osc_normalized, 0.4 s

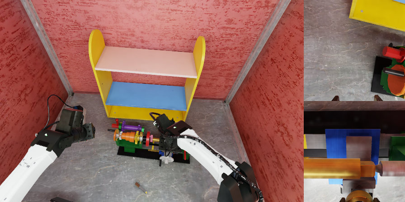R 284 -124 146, 21 -2 -98, -7 -100 1, 30. L 313 250 229, 63 -6 -78, 15 -97 20, 36. Camera -60 -33 882, 66 0 -75, 4 -100 3

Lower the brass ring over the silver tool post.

[0.000, -0.001, -0.047, 0.000, 0.000, 0.000, 1.00, 0.000, 0.000, 0.000, 0.000, 0.000, 0.000, 0.22]
